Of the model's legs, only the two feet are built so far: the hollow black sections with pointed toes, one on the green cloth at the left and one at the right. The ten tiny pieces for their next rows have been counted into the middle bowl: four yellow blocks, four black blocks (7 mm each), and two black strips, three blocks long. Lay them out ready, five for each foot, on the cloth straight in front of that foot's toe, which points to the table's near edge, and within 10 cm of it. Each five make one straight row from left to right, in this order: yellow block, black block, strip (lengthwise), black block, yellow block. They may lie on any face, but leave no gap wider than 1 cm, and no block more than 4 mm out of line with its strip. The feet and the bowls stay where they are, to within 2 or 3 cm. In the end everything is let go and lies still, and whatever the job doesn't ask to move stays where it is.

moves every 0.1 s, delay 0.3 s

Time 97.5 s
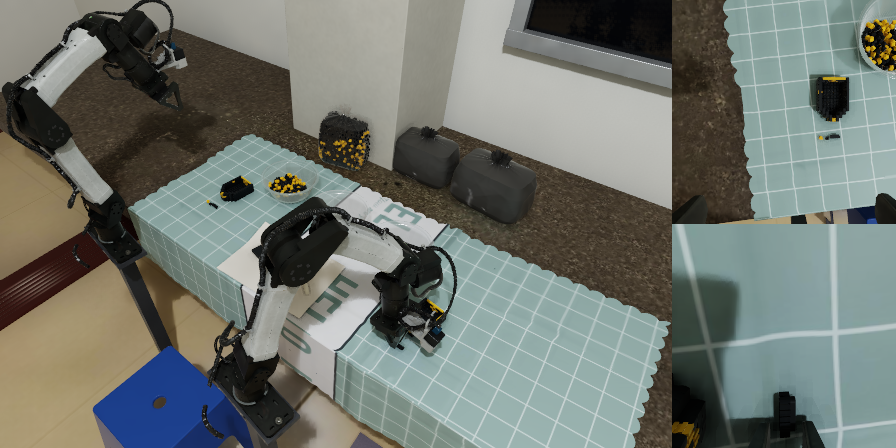C543 R533728395507598482434491425018 L391654533534589531570498429094

R506484504503500494500
R509467507506499489500
R512451510509499484500
R502444521510494483500
R488447531510490486500
R468462545508483492500
R453475556506477497500
R446484559504472501500
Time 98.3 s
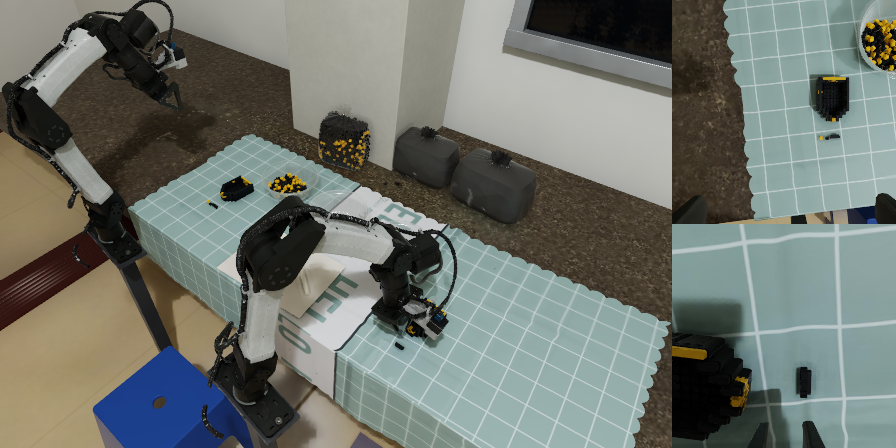C543 R536715398521597489435506424018 L391654533534589531570498429094

R447486558504470502500
R450486558504467504500
R453484561503463505500
R459481566503460505500
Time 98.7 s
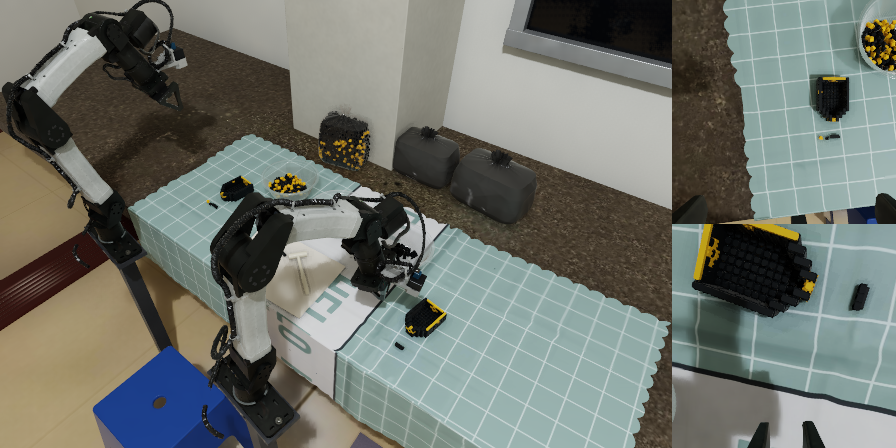C543 R524707415527596500456512411018 L391654533534589531570498429094

R462485570501458507500
R463493566497458509500
R463497562494458510500
R466496554493462511500
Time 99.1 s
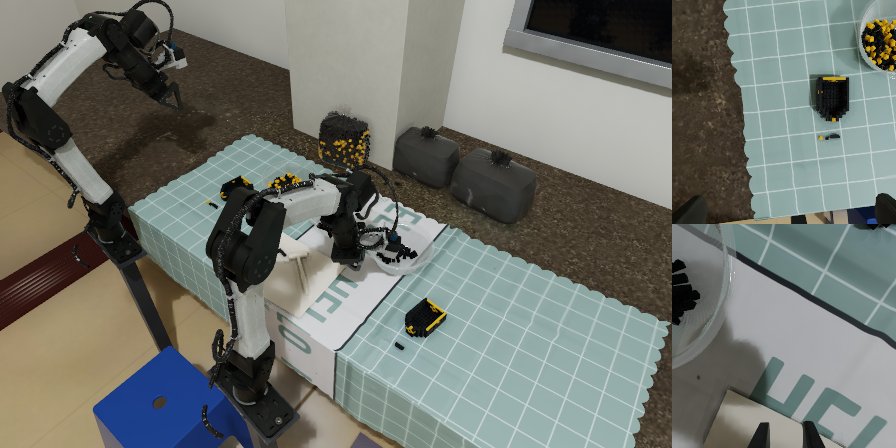C543 R511703434523597510489513401018 L391654533534589531570498429094

R468496547493466511500
R471496536492471510500
R471497529491475510500
R472500523490478510500
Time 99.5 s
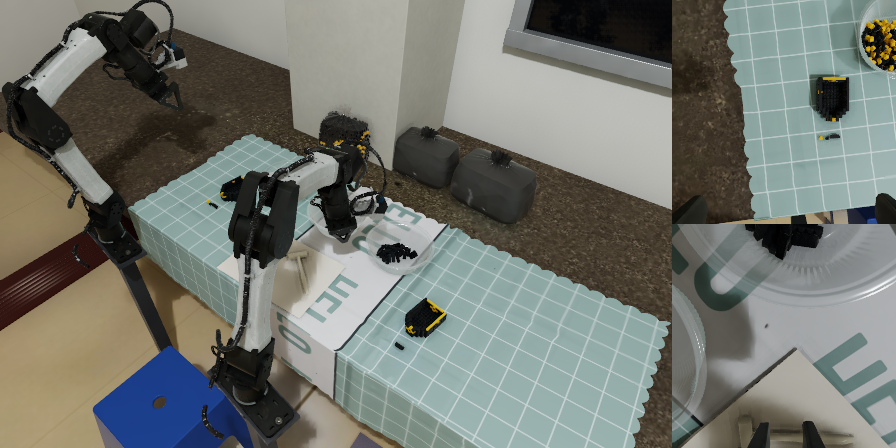C543 R504702455512599511525508403018 L391654533534589531570498429094

R473502519489481510500
R479508529495484507500
R485512542502486505500
R488521545506488505500
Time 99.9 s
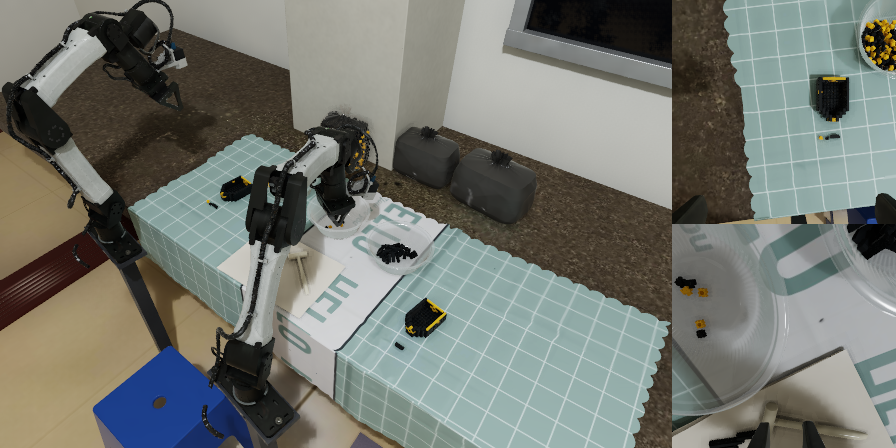C543 R500701467505600505544503410018 L391654533534589531570498429094

R490528543507489506500
R488535530503490507500
R487538525502490508500
R485533520503490508500
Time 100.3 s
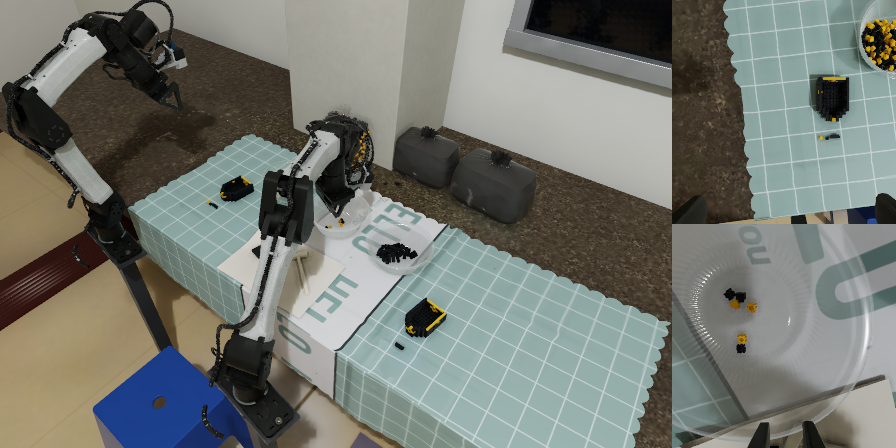C543 R499706479502600506553504415018 L391654533534589531570498429094

R485526519504490507500
R487513518506492506500
R488508515505493504500
R489504514505495504500
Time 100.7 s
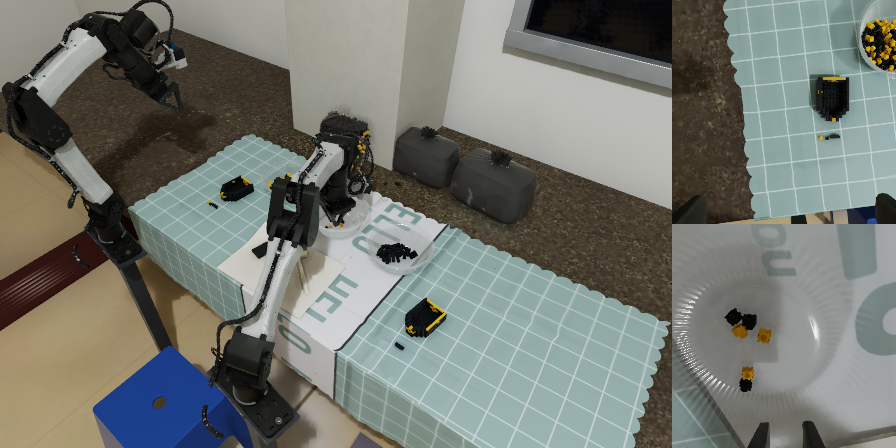C543 R499718483497600503557504418018 L391654533534589531570498429094

R490502513505495503500
R490502513505495503500
R490502512505495503500
R490502512504496503500
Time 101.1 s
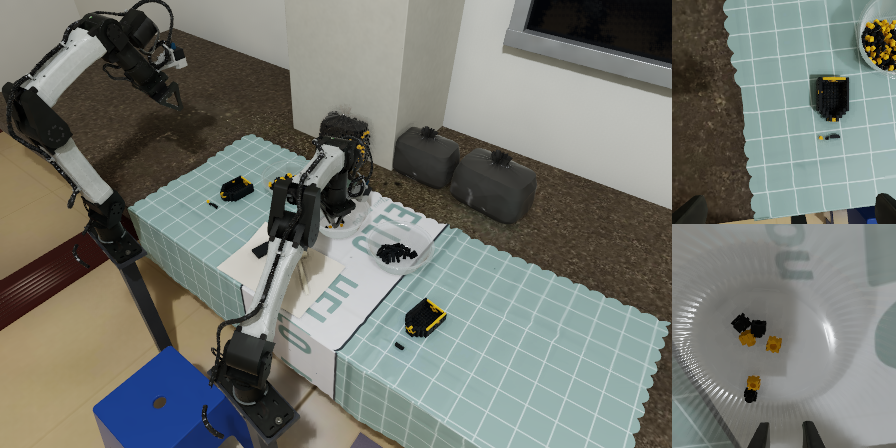C543 R498720484495600504559506419018 L391654533534589531570498429094

R490502511504496503500
R490502511504496503500
R489502510504496503500
R489503510504496503500
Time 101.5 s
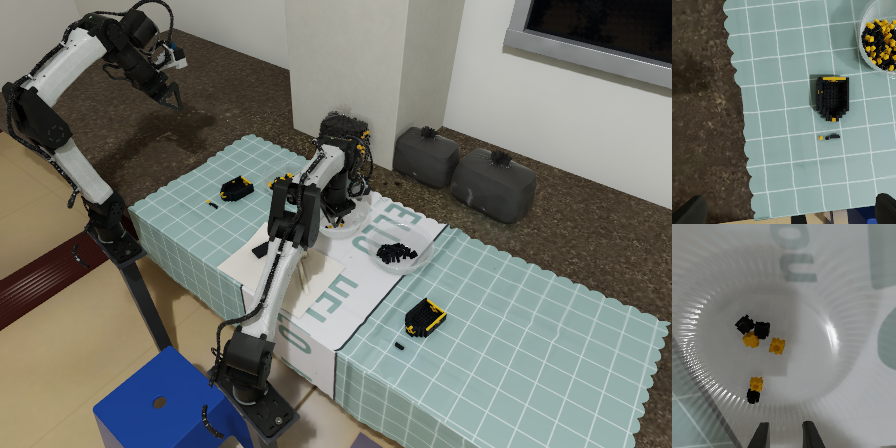C543 R498720485495600505559507419018 L391654533534589531570498429094

R489503510503496503500
R489503509503496503500
R489502508503496503500
R489503508503496503500
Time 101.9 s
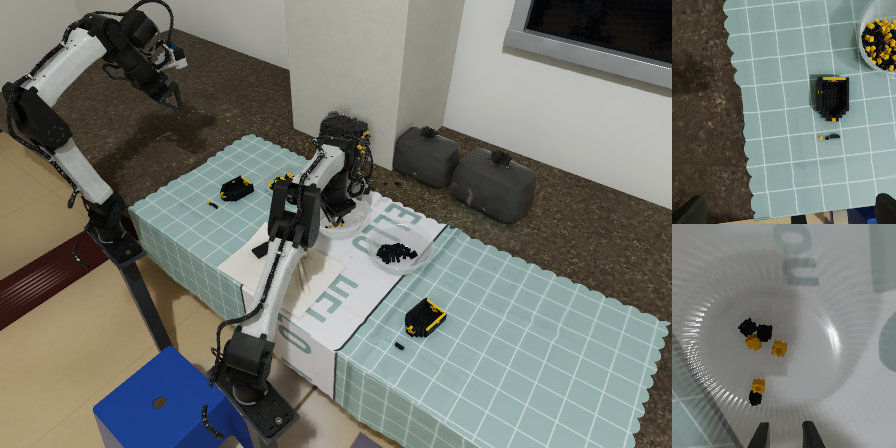C543 R498720485495600505559507419018 L391654533534589531570498429094

R489502508503496503500
R489503508503496503500
R489502508503496503500
R489502508503496503500
R489503508503496503500
R489502508503496503500
R489503508503496503500
R489503508503496503500
R489502508503496503500
R489502508503496503500
R489503508503496503500
R489502508503496503500
R489502508503496503500
R489503508503496503500
R489502508503496503500
R489503508503496503500
R489503508503496503500
R489502508503496503500
R489502508503496503500
R489503508503496503500
R489503508503496503500
R489502508503496503500
R489502508503496503500
R489502508503496503500
R489502508503496503500
R489503508503496503500
R490503507502496503500
R492503505501497502500
R494502503501498502500
R495502503
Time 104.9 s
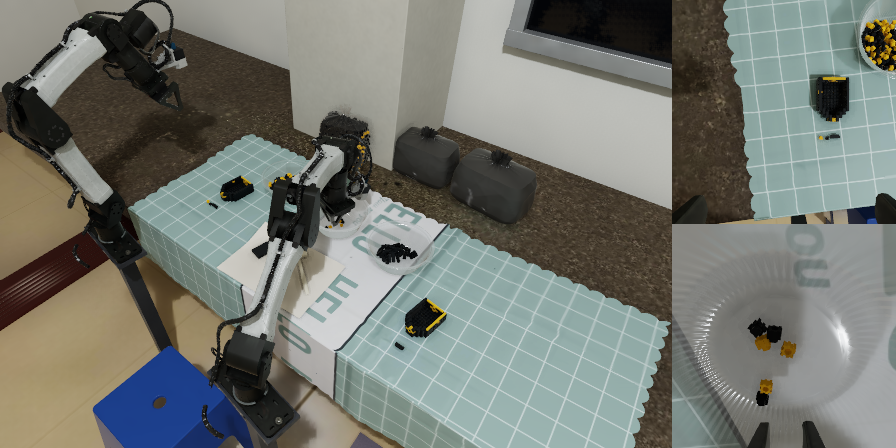C543 R498720487494600507560509420018 L391654533534589531570498429094

R496502503
R496502503
R494502505502500503500
R492501507503503505500
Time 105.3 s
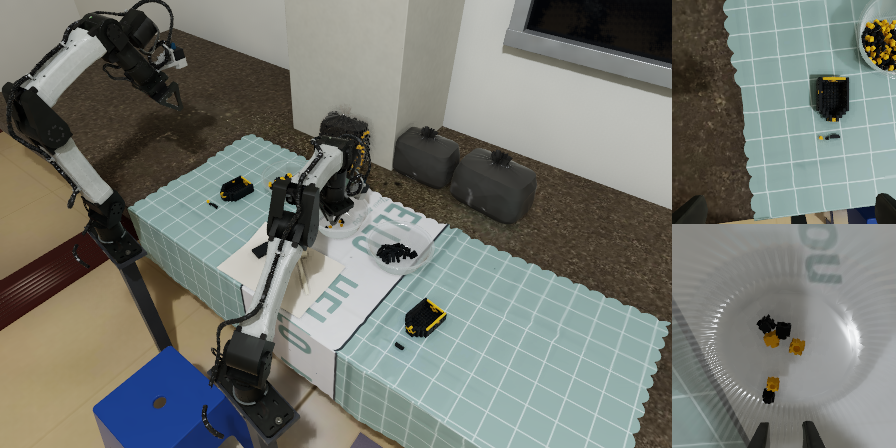C543 R497720487493600507560510421018 L391654533534589531570498429094

R491501510504505506500
R492501508503505505500
R493504508502507506500
R493507507502508506500
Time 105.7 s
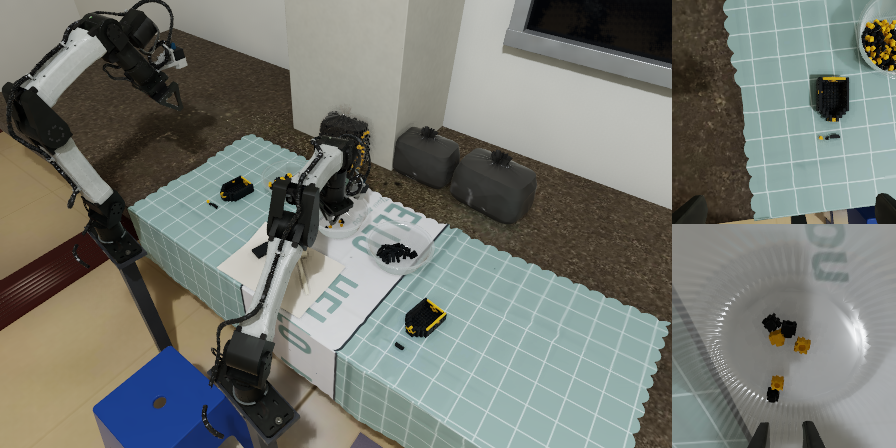C543 R496720487492599508560512421018 L391654533534589531570498429094

R493509508501510507500
R494508507501508506500
R495510505500506505500
R497510504500504503500
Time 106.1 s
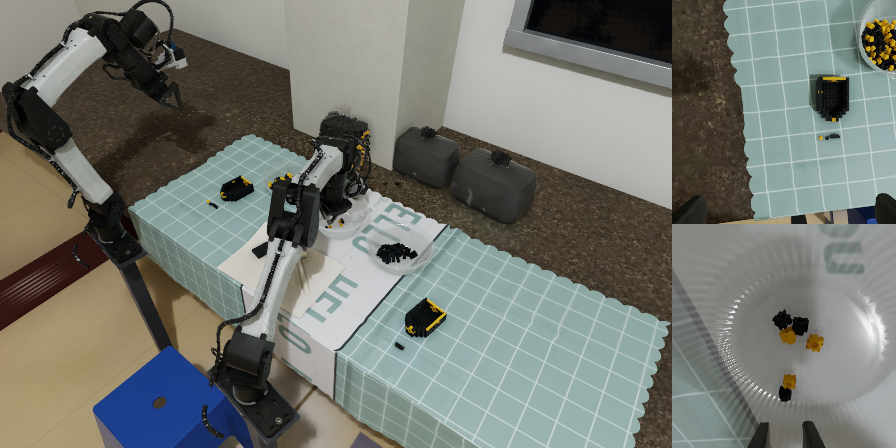C543 R494720489488599510555515418018 L391654533534589531570498429094

R498508504500503502500
R499510502499503502500
R499512501498503502500
R499513500498503501500
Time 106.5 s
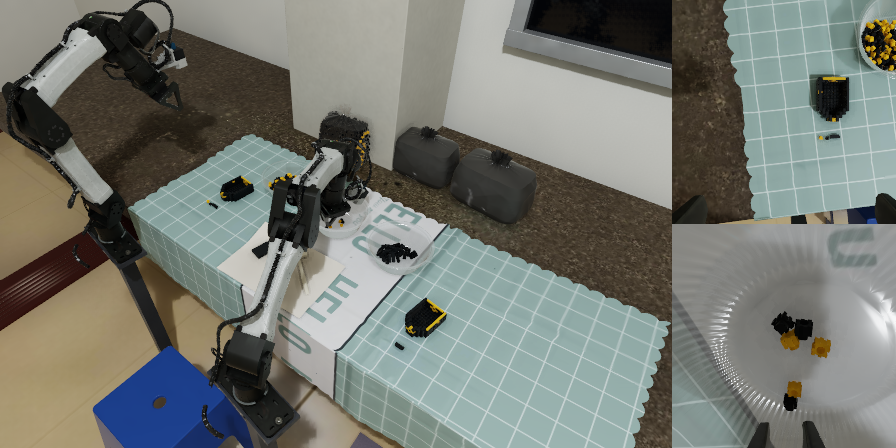C543 R493722489486598510552516416018 L391654533534589531570498429094

R500511500498504501500
R500509500498504501500
R500511499498503501500
R500513499498503501500
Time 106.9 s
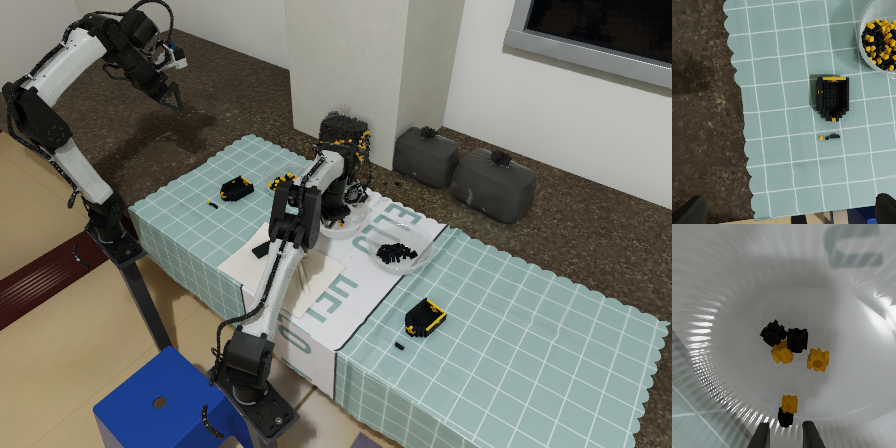C543 R493725488485599508551515415018 L391654533534589531570498429094

R500513499498502501500
R499515498497502501500
R499516497496502501500
R499517496496502501500
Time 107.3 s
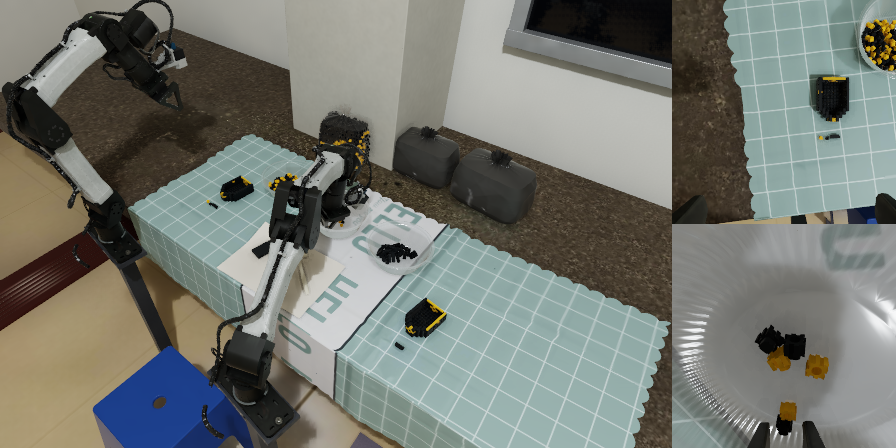C543 R493727488485599508550514415018 L391654533534589531570498429094

R499519496496502502500
R500500500500500500500
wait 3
R500501500500500500482
R500501500500500500482
R500501500500500500494
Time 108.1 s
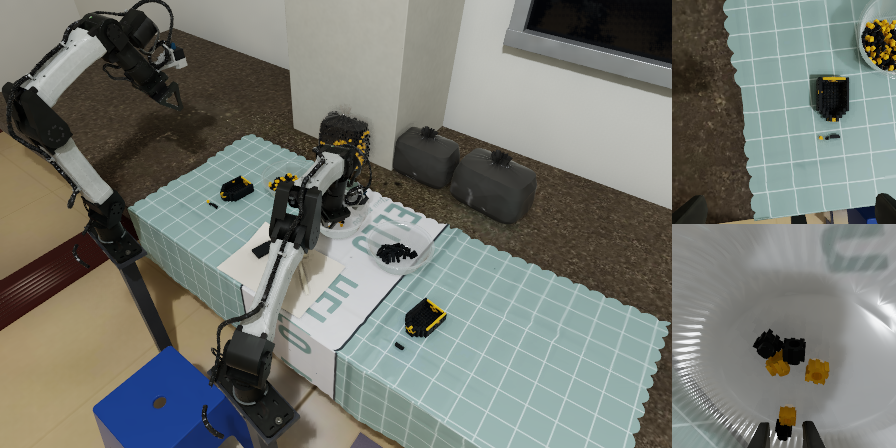C543 R493727488485599507550514414018 L391654533534589531570498429094

R500501500500500500494
R500501500500500500494
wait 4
R500491502502500499506
R501481504504500499500
R502460507509502497500
R503438510513503495500
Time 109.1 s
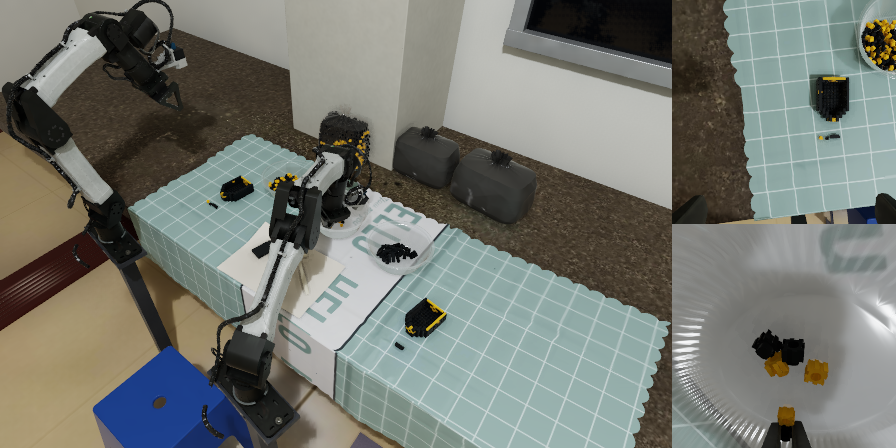C543 R493727488485599507550514414006 L391654533534589531570498429094

R504416512519508494500
R504400516525513493500
R504410507524514494500
R506428501521514495500
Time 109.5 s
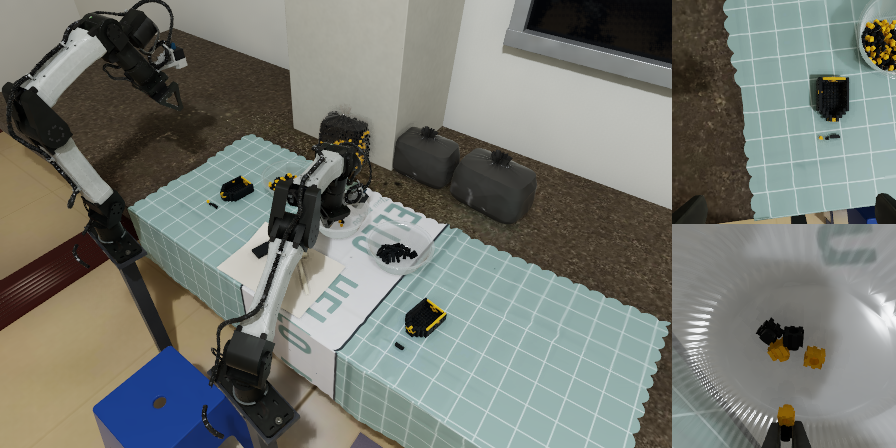C543 R493723489486598510549516415006 L391654533534589531570498429094

R509451493517514496500
R513465489515515497500
R516471482515516497500
R523470479516518496500
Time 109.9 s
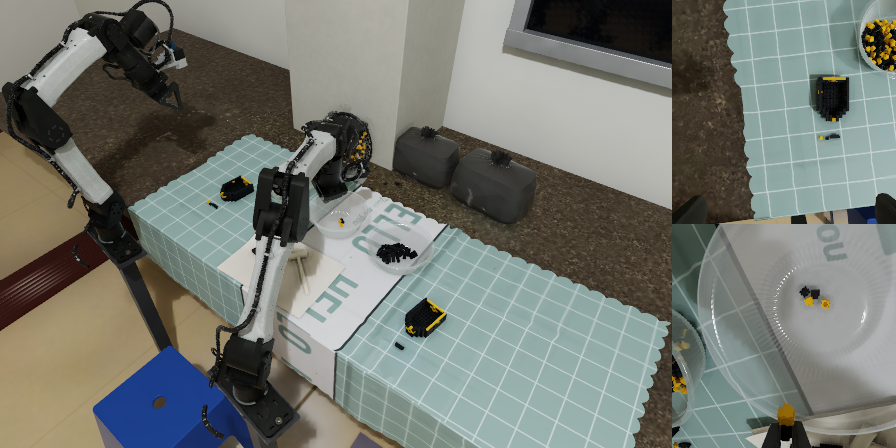C543 R493701488492596528541529414006 L391654533534589531570498429094

R528468474517521496500
R531468473517524495500
R533471466517527495500
R536474460517530495500
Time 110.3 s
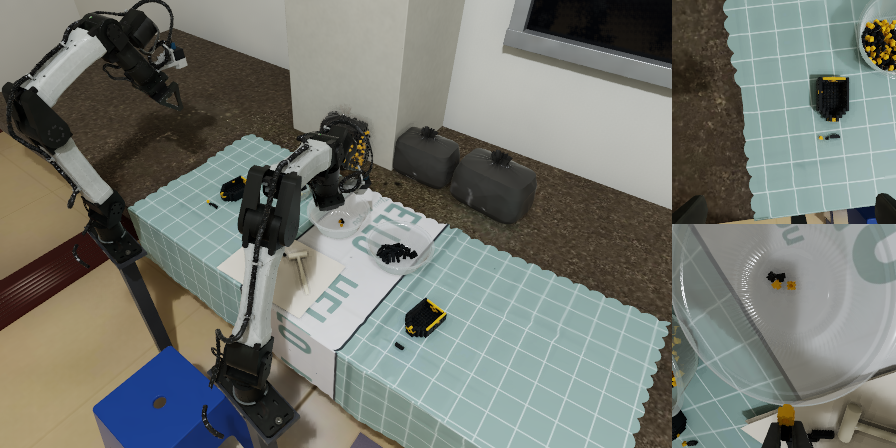C543 R493700478495594534530533411006 L391654533534589531570498429094

R542478451516534495500
R547479447515537494500
R553483445513538494500
R556488444511538494500
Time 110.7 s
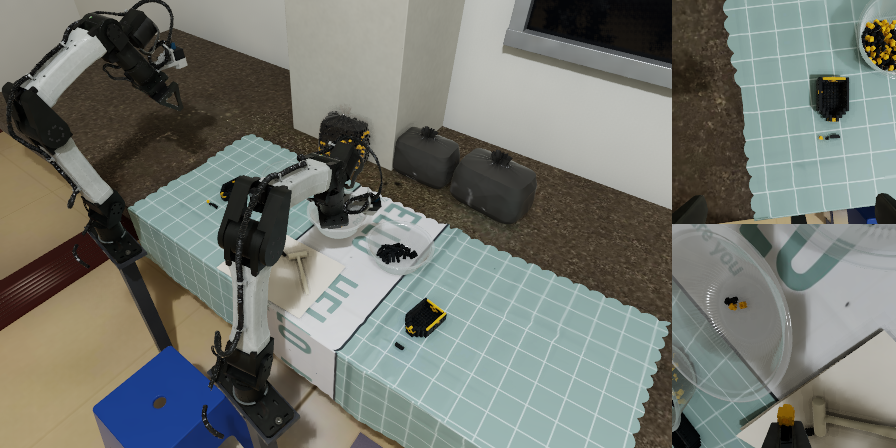C543 R500699462505591540508540409006 L391654533534589531570498429094

R559494443508536494500
R560499442505534494500
R558504439500531496500
R554509435497529497500
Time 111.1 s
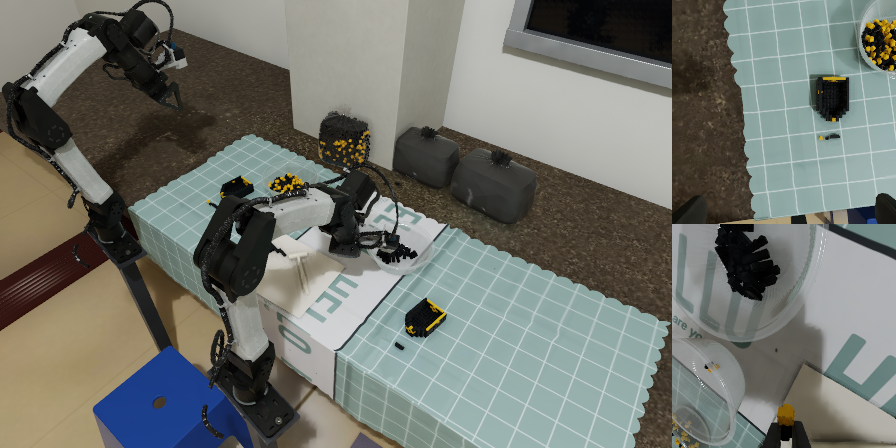C543 R513700441521589540475545414006 L391654533534589531570498429094

R545516437493524500500
R536526439490521504500
R521534452487513507500
R510537462486507509500
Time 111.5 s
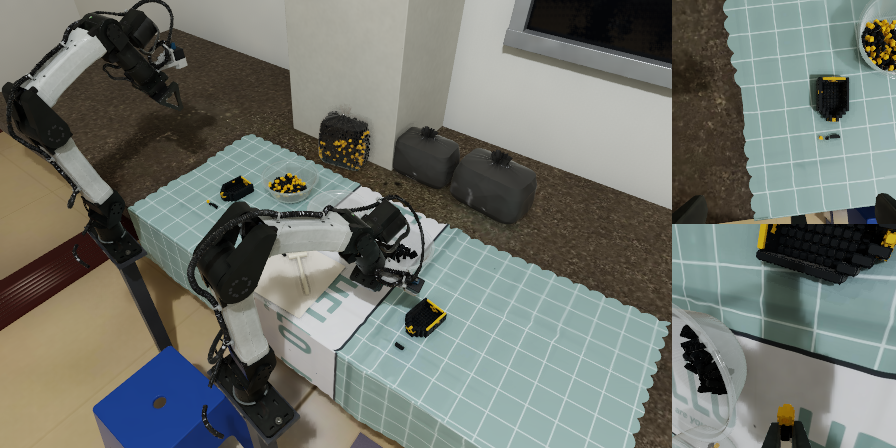C543 R528705420532590529448542426006 L391654533534589531570498429094

R500530474486501508500
R495524479487499508500
R497512484490499504500
R499504487493499502500
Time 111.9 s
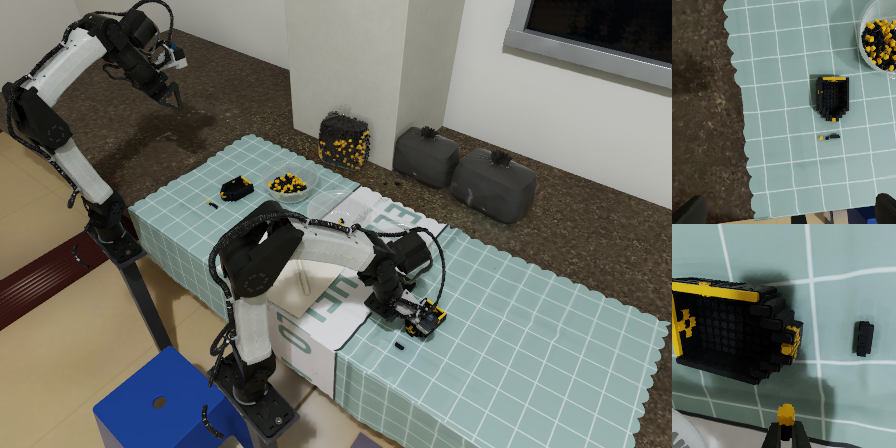C543 R534717406526595514434528430006 L391654533534589531570498429094

R501499490495500500500
R502498491496500500500
R502498492496500500500
R501498492497500500500
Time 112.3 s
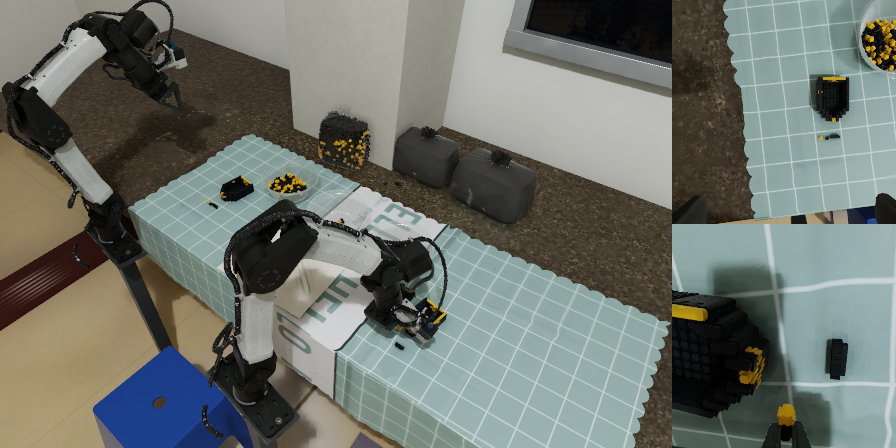C543 R533722403521597508434521428006 L391654533534589531570498429094

R501498492497500500500
R501498492497500500500
R501498492497501500500
R501498492497501500500
R501498492497501500500
R501498492497501500500
R501498492497501500500
R501498492497501500500
R501498493
R501498495
R502497497
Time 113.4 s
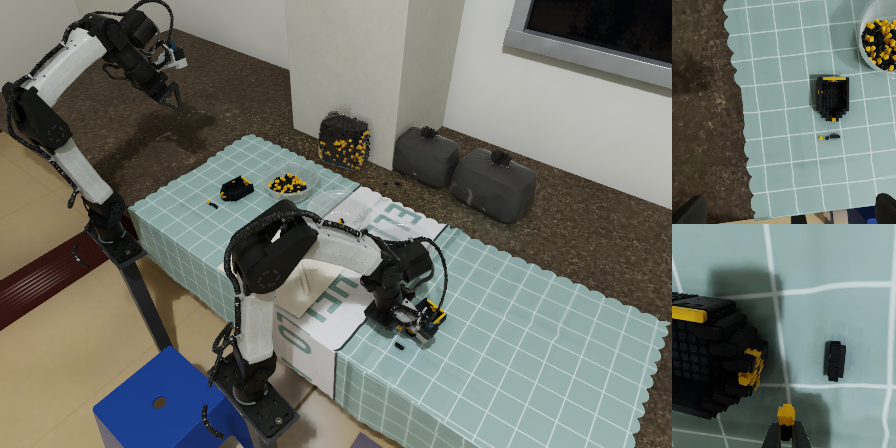C543 R533722403521597507434520427006 L391654533534589531570498429094

R502497499
R502497500
R503497501
R503497501
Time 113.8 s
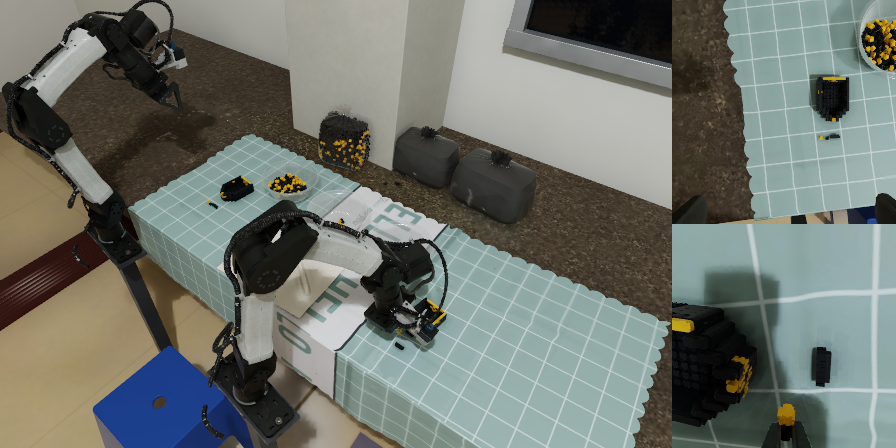C543 R533722401521598505433518427006 L391654533534589531570498429094

R503497502
R503497502
R503497501
R503497502
R475496481495501514500
R448495461489503528500
R472492463497502525500
R507488476509500515500
R534491491515498505500
R539496499516496500500
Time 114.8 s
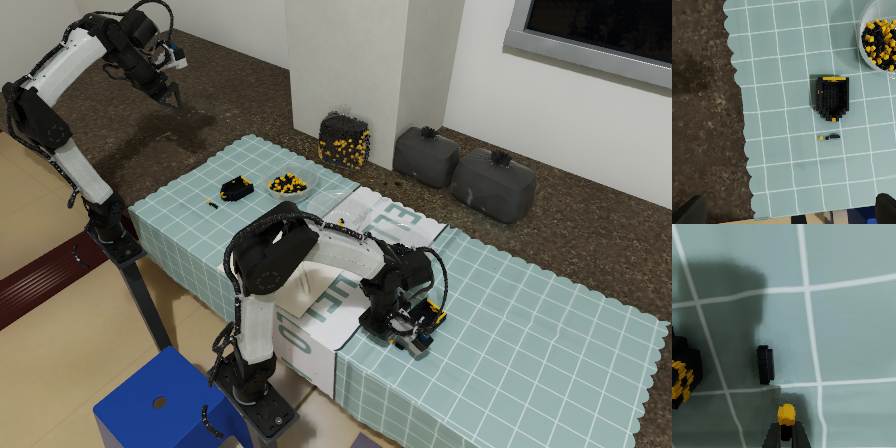C543 R526723393507600498430504429006 L391654533534589531570498429094

R527501507513494500500
R520503511511494500500
R514501513509495499500
R511499512507497498500
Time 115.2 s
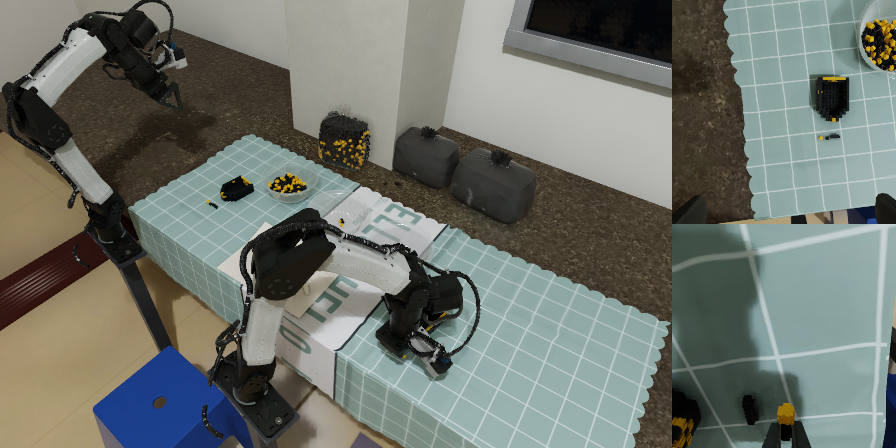C543 R534721385500600505428504431006 L391654533534589531570498429094

R510496510506498497500
R510496510505499497500
R510496509505499497500
R510496509505500497500
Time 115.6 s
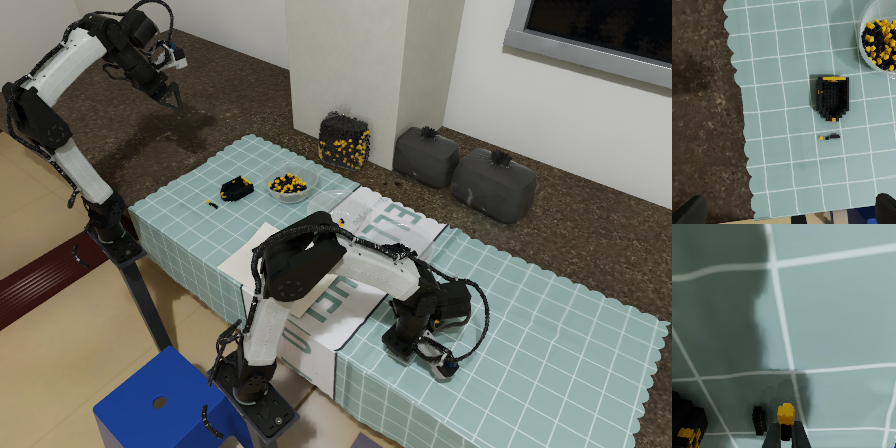C543 R536723386498600509431505428006 L391654533534589531570498429094

R510496509505500497500
R510496509505500497500
R510496509505500497500
R510496509505500497500
R510496509505500497500
R511496509505500497500
R510496507504500497500
R507498505503500498500
R504499503
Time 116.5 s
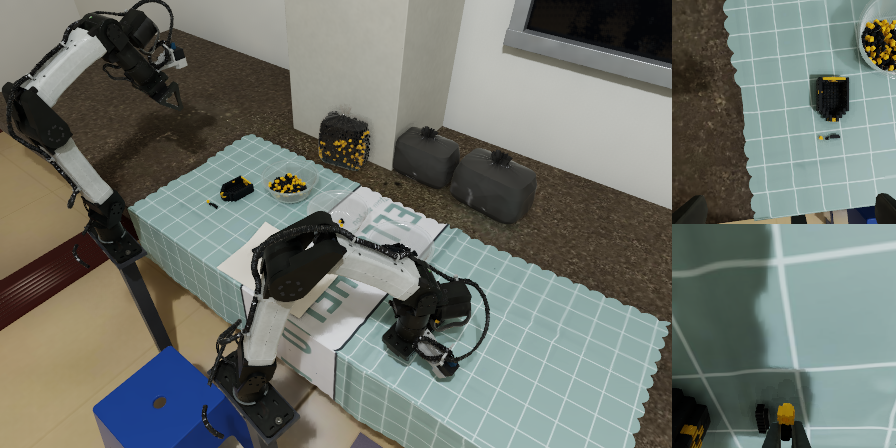C543 R536723387498599511431507428006 L391654533534589531570498429094

R503499503
R503499502
R504499502
R504499502
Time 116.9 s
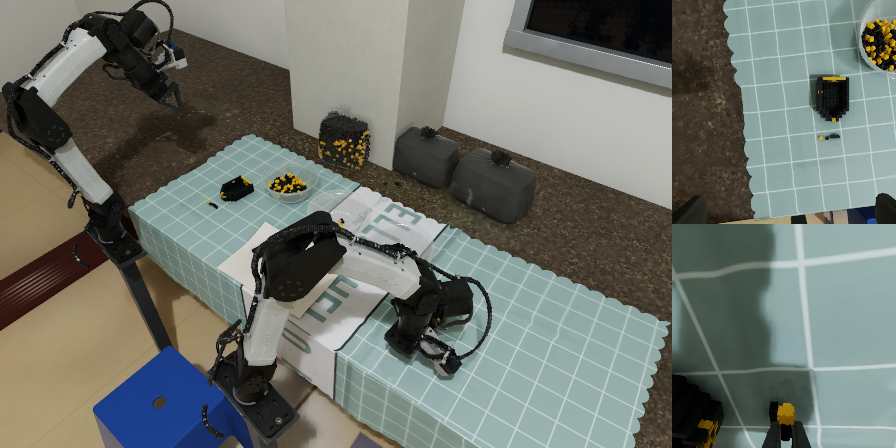C543 R537722388499599513431509428006 L391654533534589531570498429094

R504499502
R503499502
R503499502
R503500502
R503500502
R503500502
R504501504502499499500
R505503506503498499500
R505505508504498499500
R505505509505497498500
R504504509505497498500
R502506507504498500500
R499509504
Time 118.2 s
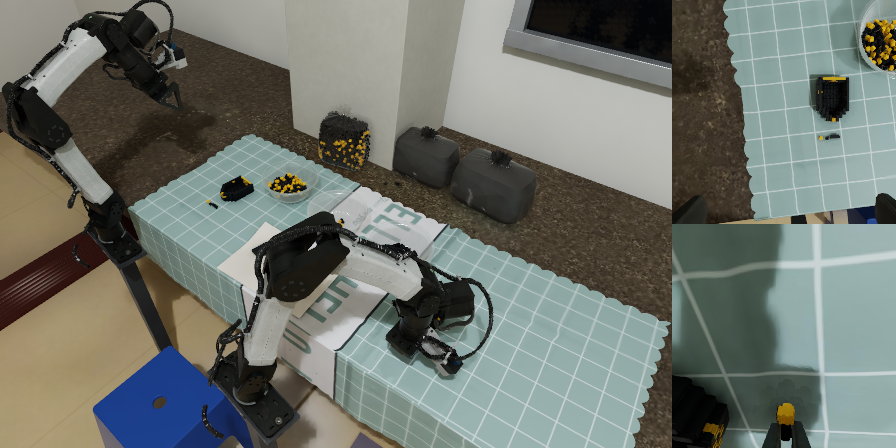C543 R538723389500599515432511428006 L391654533534589531570498429094

R496511502501499503500
R496510501500500503500
R494510500499500504500
R494510499499500504500
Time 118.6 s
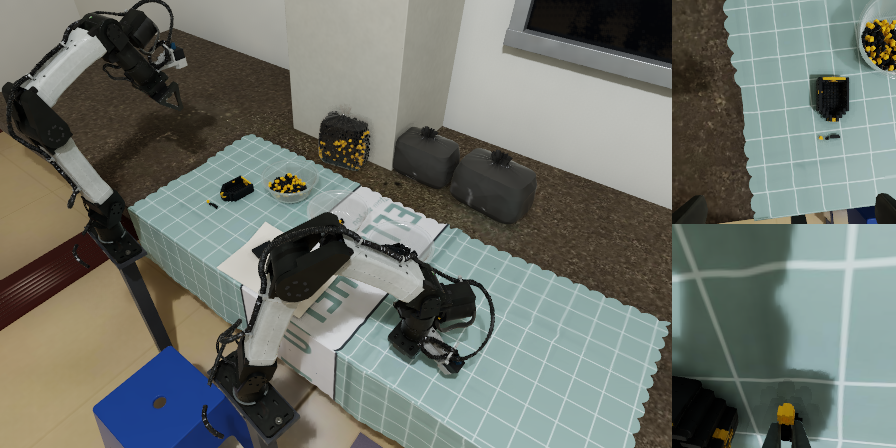C543 R539725391500598519433514427006 L391654533534589531570498429094

R494510499499500504500
R494509499499500504500
R494509499499500504500
R493511499499500504500
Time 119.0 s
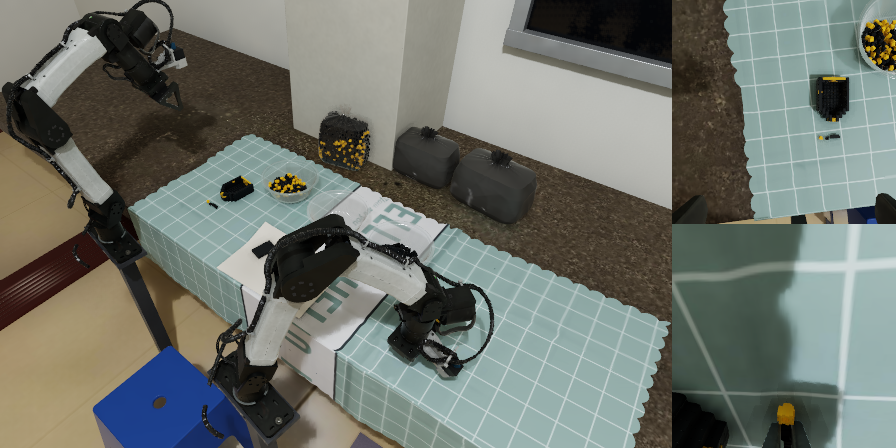C543 R539727391497598518433511427006 L391654533534589531570498429094

R500500500500500500500
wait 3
R500500500500500500514
R500500500500500500509
hold
